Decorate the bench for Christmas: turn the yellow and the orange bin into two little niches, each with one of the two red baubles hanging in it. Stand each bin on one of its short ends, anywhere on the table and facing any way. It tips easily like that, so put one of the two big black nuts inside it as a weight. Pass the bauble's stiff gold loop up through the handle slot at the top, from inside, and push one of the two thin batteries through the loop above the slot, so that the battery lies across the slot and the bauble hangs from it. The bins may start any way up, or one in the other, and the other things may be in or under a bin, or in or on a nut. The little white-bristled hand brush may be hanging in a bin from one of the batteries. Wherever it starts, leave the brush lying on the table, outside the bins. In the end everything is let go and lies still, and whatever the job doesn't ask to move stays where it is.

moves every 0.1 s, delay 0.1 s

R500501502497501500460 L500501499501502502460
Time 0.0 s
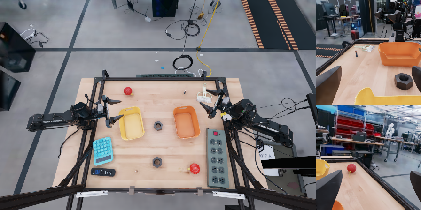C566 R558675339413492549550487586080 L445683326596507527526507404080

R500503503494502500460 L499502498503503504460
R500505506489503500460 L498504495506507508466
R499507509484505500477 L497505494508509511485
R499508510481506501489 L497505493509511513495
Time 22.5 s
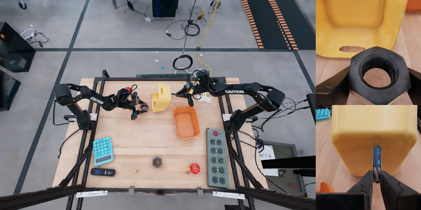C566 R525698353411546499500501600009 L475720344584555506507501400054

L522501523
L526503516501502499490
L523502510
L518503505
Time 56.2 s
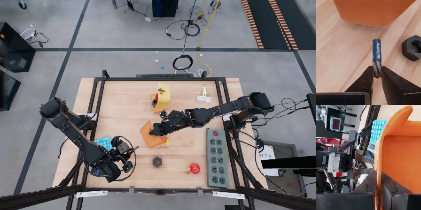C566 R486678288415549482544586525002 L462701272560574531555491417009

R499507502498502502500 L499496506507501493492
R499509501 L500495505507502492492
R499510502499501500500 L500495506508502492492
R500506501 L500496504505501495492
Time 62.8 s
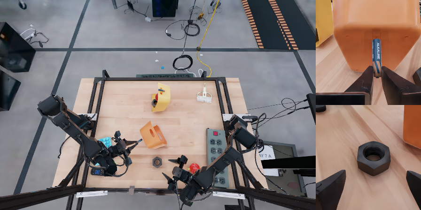C566 R508718250426554540547500588072 L467697280579546542547501411009

hold
R494505503
R488509506
R482513509
R481514509
R482512508501501500500
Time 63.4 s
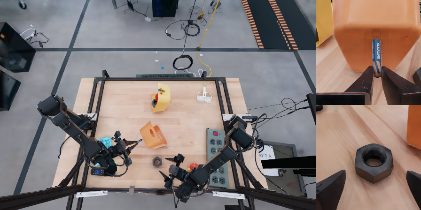C566 R503722253426554540547500588072 L467697280579546542547501411009

R487508505
R491507504
R492506504
R493506504
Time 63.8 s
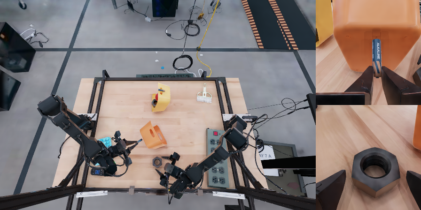C566 R498725255426554541548499588072 L467697280579546542547501411009

R493504503
R495504502
R496503502
R496502501
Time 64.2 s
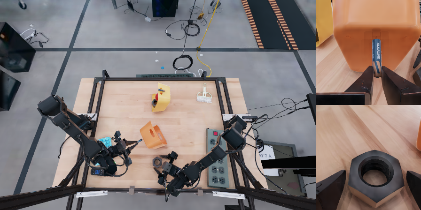C566 R495727256426554541548499588072 L467697280579546542547501411009

R496503501
R496503502
R497502501
R499501501500500500460
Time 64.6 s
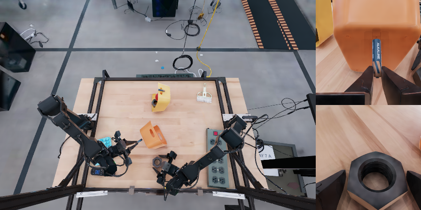C566 R494728257426554541548499588072 L467697280579546542547501411009

R500500500500500500460
R500500500500500500460
R500500500500500500460
R500500500500500500460
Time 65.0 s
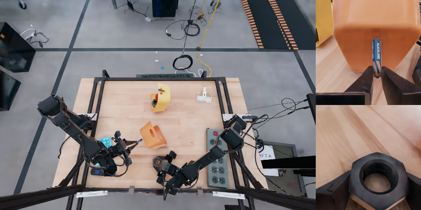C566 R494728257426554541548499588055 L467697280579546542547501411009

R500500500500500500460
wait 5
R500495500
R501489500
R507477504500498500490
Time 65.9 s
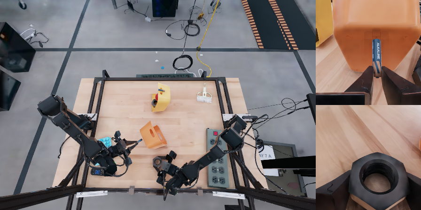C566 R494728257427554541548498588055 L467697280579546542547501411009

R513467507500496501490
R525464514500493501490
R535466518500491501490
R540467521500490500490
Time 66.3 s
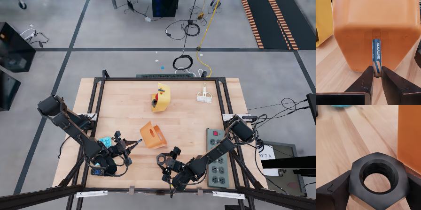C566 R502716261424554536542498591055 L467697280579546542547501411009

R541467522500489500490
R542466522499489501490
R542467522500489501490
R534473522500488501490
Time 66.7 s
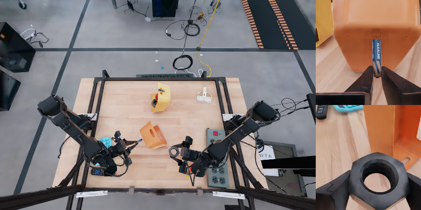C566 R518702270420555524527498596055 L467697280579546542547501411009

R527480522500487501490
R516489516500491500490
R508496517500489500490
R504501523500484501490
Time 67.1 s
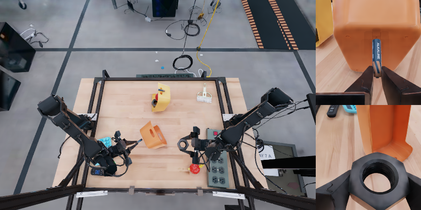C566 R528696278417555511512498599055 L467697280579546542547501411009

R501506528501480501490
R498507528500480501490
R490513524500483501490
R483519520500484501490
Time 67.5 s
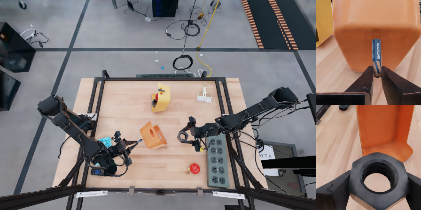C566 R529699289418556490487499599055 L467697280579546542547501411009

R485514512500489502490
R484515510500491501490
R478519509500491501490
R474523511500490501490
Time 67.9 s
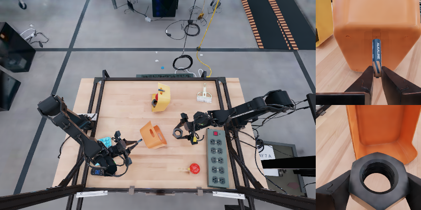C566 R523707295420556477472500596055 L467697280579546542547501411009

R483513506500494501490
R483512505500494501490
R477517506500493501490
R474519507500492502490
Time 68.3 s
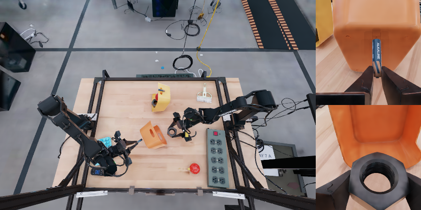C566 R515715298423556469463501593055 L467697280579546542547501411009

R472516500500494502490
R472513495500496501490
R476508493
R481504493
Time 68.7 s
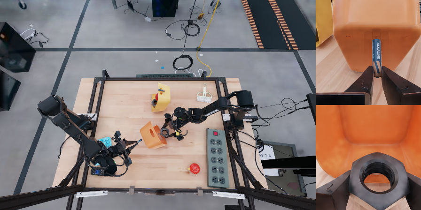C566 R505722298425555463456500590055 L467697280579546542547501411009

R484503493
R486502493
R488501495
R491500497
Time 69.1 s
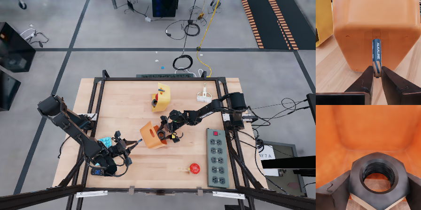C566 R499725295425555463455500590055 L467697280579546542547501411009

R493501497
R494501498
R495501498
R495500498
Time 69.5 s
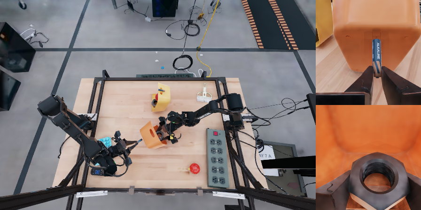C566 R497726294425555463456500590055 L467697280579546542547501411009

R495500498
R496500499
R497500500
R498501499
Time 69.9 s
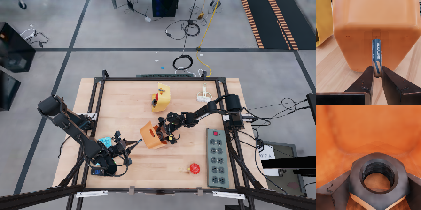C566 R496727293425555463456500590055 L467697280579546542547501411009

R498500500500500501514
R498498500500500501514
R499498500500500500512
hold
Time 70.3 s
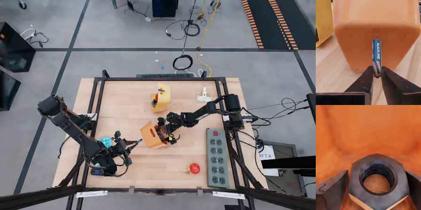C566 R496727293425554463456500590066 L467697280579546542547501411009

hold
hold
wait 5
R504498502 L498497499
R508495505 L495494497
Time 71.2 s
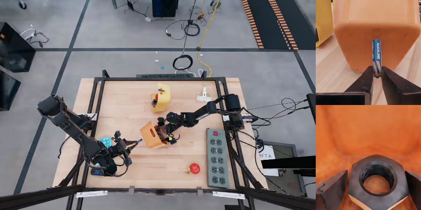C566 R496727293425554463456500590067 L467697280579546542547501411009

R517490507 L495483497
R524485508500500498500 L498475498
R526484502500501494500 L509471503500499499492
R524485495500503491500 L518471507
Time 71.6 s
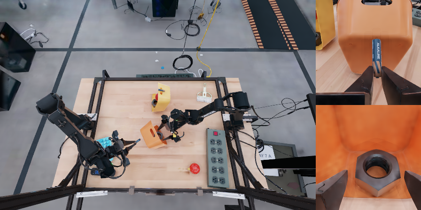C566 R502721296426556463456501590067 L467690280579546542547500412009

R516490493501502493500 L516480507
R515491487501504490500 L516490507500499500492
R518488479501505485500 L520496508
R521485474501506482500 L517500508
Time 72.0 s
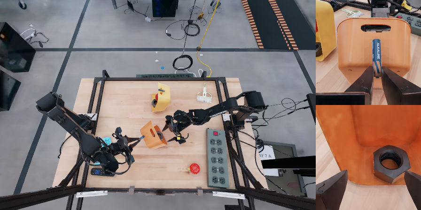C566 R509716291432565467460505591067 L473684283578545543548501412009

R522485476502507481500 L510504504
R522484475502506482500 L504504501
R522484474502506482500
R522488475502506481500
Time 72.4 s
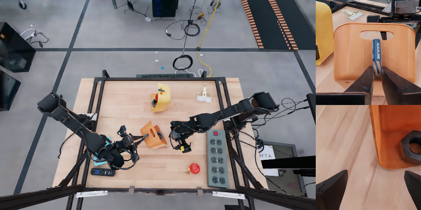C566 R518709281449582474470512595067 L477685285578545544549501413009

R522490475501506481500
R522495475501507482500
R522498474502506482500
R522500474502506482500
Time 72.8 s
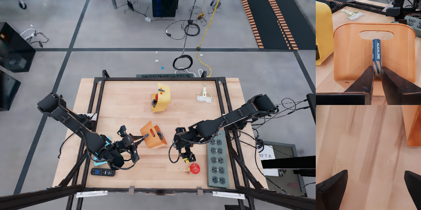C566 R526705270469593479482516597067 L477685285578545544549501413009

R522500475502506482500
R521502476501505482513
R518501479501505484513
R514501484501504488508
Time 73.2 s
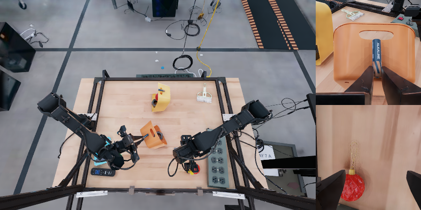C566 R534705261491598484494516599075 L477685284578545543548501413009

R512501487501503491500
R510501489501503492500
R509501491501502493500
R506500493501502494500
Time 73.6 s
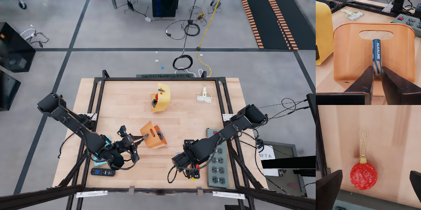C566 R538705255503599485500515599080 L477685284578545543548501413009

R505500494500501496500
R504500495500501497500
R504501496500501497500
R504500496500501497500
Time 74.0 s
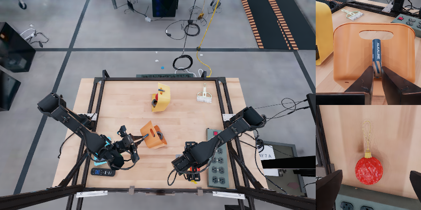C566 R540705253508599486503514599080 L477685284578545543548501413009

R504501496500501497500
R504501496501501497500
R503501497
hold
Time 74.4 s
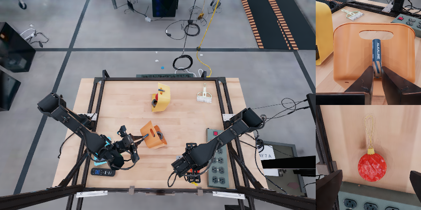C566 R542705252511598486505513599080 L477685284578545543548501413009

hold
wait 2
R502505500499500499500
R505510498499499499500
R511521496499498499500
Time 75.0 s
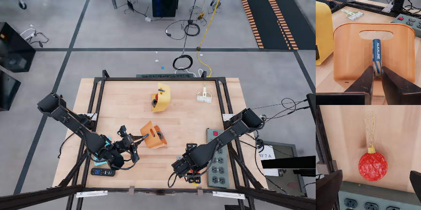C566 R542707251512598486505514599080 L477685284578545543548501413009

R514527494499497500500
R510520496
R507516496499498500500
R506516496
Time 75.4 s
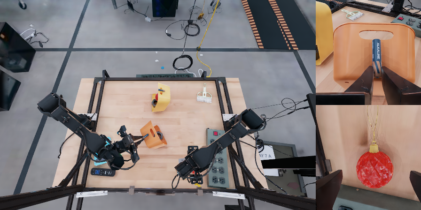C566 R546715250513598485502515599080 L477685284578545543548501413009

R507517496499498500500
R505512497
R503511498
R502509498
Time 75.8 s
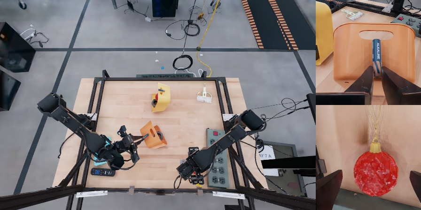C566 R549721248513598484500516599080 L477685284578545543548501413009

R501508499
R502506499
R502506499
R501504499
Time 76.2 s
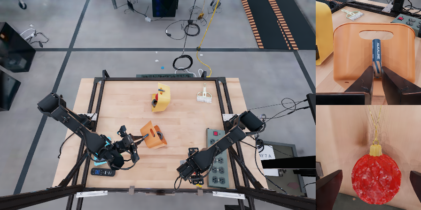C566 R549723248513598484500516599080 L477685284578545543548501413009

R500504499
R501505499
R501504499
R501502499500500500460
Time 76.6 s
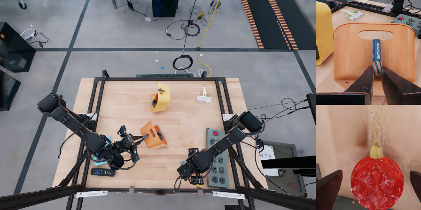C566 R549725248513598484500516599080 L477685284578545543548501413009

R500501500500500500460
R500501500500500500460
R501500500500500500460
R501500501500500500460
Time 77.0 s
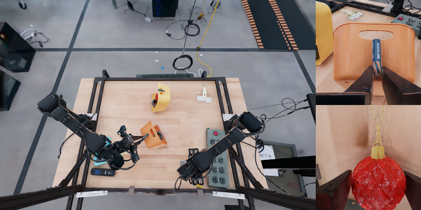C566 R549725247513598484500516599057 L477685284578545543548501413009

R501500500500500500460
R500500500
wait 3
R500494500
R500488500
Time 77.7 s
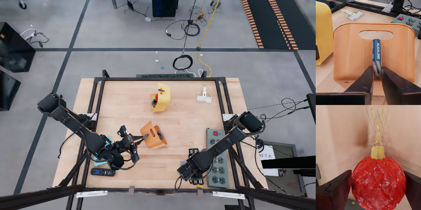C566 R550725247513598484500516599057 L477685284578545543548501413009

R501479506499499504490
R501473511498498507490
R502474521496497513490
R503477527495496517490
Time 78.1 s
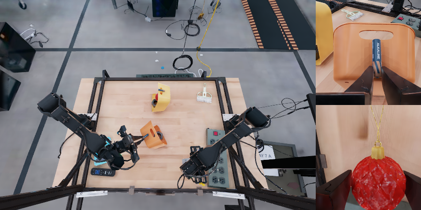C566 R550717250507598482497518598057 L477685284578545543548501413009

R504480530495495519490
R503481530494495519490
R497485530494495519490
R491488528495496519490
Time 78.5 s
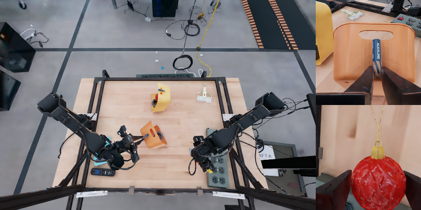C566 R552709262483595474485524596057 L477685284578545543548501413009

R485491526495496520490
R483493524494495520490
R481493524494495520490
R481493524494495520490
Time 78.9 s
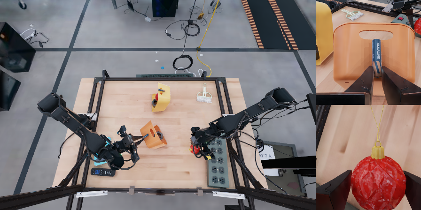C566 R546706273461585465473526593057 L477685284578545543548501413009

R481493524495495520490
R482493524495495519490
R482492523495495520490
R481493524494495520490
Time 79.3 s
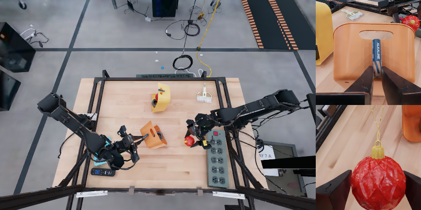C566 R539703283443569455460524588057 L477685284578545543548501413009

R476495522494494520490
R471498521494494520490
R468502518495495518490
R467505515496496516490
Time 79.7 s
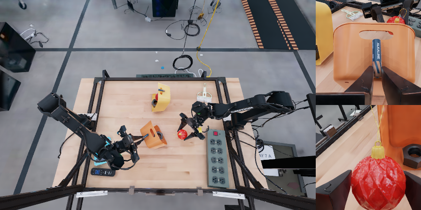C566 R528703292430547445448519583057 L477685284578545543548501413009

R473504510497497513490
R472503510497497513490
R469505512496497513490
R473503510497497512490
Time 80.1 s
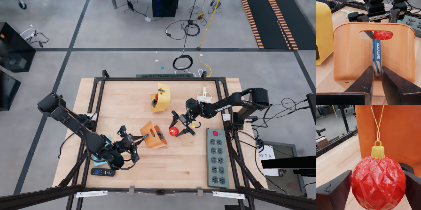C566 R517705296426530440441513580057 L477685284578545543548501413009

R474503504497498509490
R473504499498498507490
R476502499498499506490
R482501496499499503490
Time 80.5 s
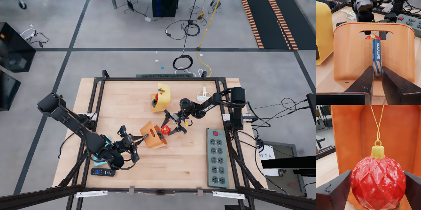C566 R506707298424518437438509578057 L477685284578545543548501413009

R485500493
R487500493
R489500495
R492501496
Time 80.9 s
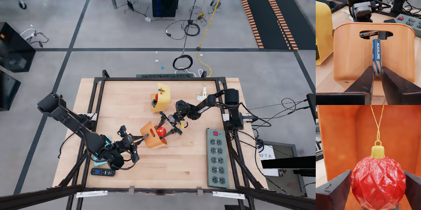C566 R500708296425517436437508577057 L477685284578545543548501413009

R494501498
R495500498
R495500498
R495500498
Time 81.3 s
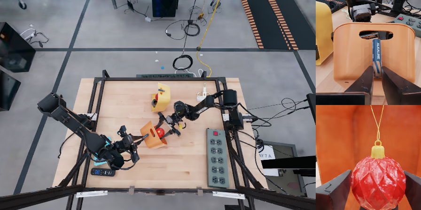C566 R498708294425517436436508577057 L477685284578545543548501413009

R495500498
R496500498
R497500499
hold
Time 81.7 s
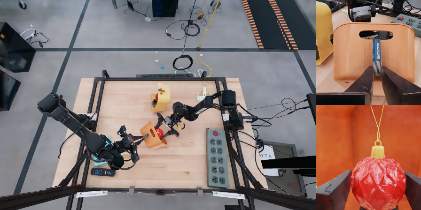C566 R496708293425517436437508577057 L477685284578545543548501413009

hold
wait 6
R499499499500503501490
R499500499500505500490
R498497499500508500490
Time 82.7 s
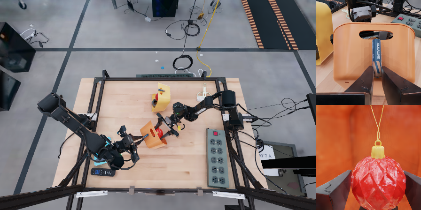C566 R496708293423517438438508578057 L477685284578545543548501413009

R497495498500509500490
R497491497500506501490
R497489498500503501490
R498488499
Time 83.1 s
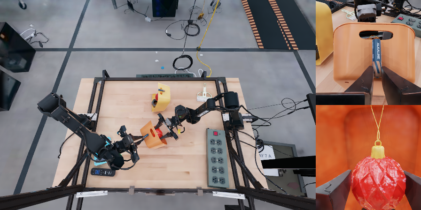C566 R495706292418517445446507584057 L477685284578545543548501413009

R498487499
R498490500
R499494500
R500497500
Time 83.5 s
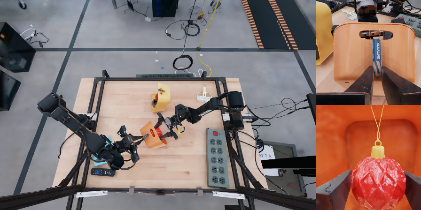C566 R494702292417517446446507584057 L477685284578545543548501413009

hold
hold
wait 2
L501500501
L503502503501501499492
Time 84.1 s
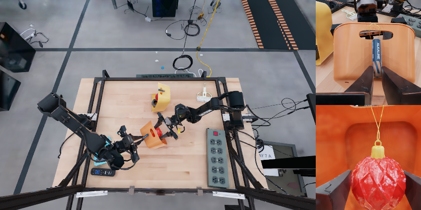C566 R494701292417516446446507584057 L477685284578545543548501413009

L503503504
L503503503
L503501503
L503499502
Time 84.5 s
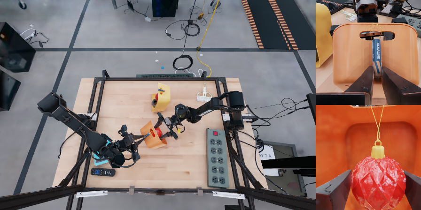C566 R494701292417516446446507584057 L478685286579544543548501412009

L506497503
L508495504
L509494505
L508495505
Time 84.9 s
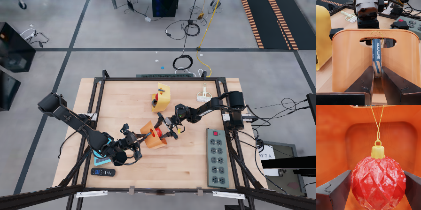C566 R494701292417516446446507584057 L481684287579545543548501412009

L507496503
L505498502
L504498502
L505498503
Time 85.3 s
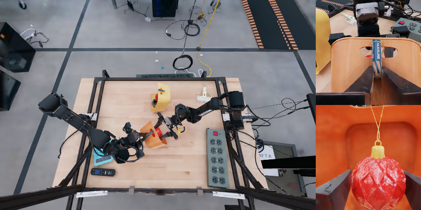C566 R494701292417516446446507584057 L483683288578545543548501412009

L505498503
L503499501
L502498501
L503498501
